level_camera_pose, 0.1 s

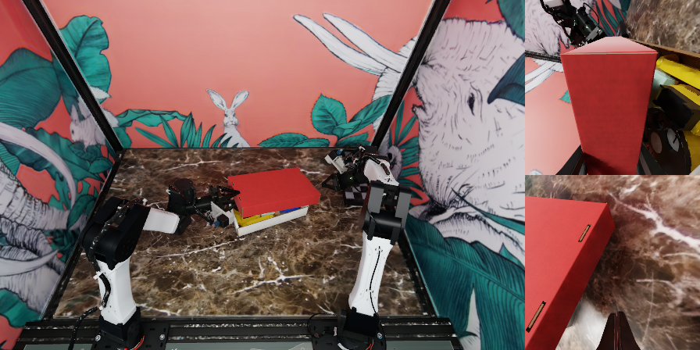R 243 806 623, -67 69 28, 69 44 57, 0. L -86 758 526, 92 16 35, -7 96 -28, 43. Camera 870, 0 77 64, 100 0 0
R561701406433569528569544557000 L479690382592516535493596472043

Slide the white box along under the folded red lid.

R561701406433569528570544557000 L478690380593517531491597476000
